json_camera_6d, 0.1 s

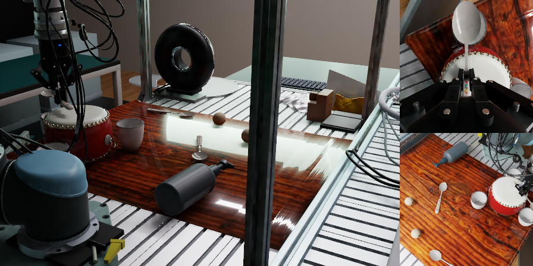R -366 -91 1216, 0 93 36, 79 -22 57, 12. Camera 507, 0 -93 -37
{"arm": {"position": [-0.366, -0.091, 1.216], "rotation": [-0.615, -0.287, 0.734, 0.788, -0.223, 0.573], "gripper": 0.012}}

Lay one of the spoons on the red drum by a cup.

{"arm": {"position": [-0.366, -0.085, 1.218], "rotation": [-0.615, -0.284, 0.735, 0.788, -0.222, 0.574], "gripper": 0.000}}
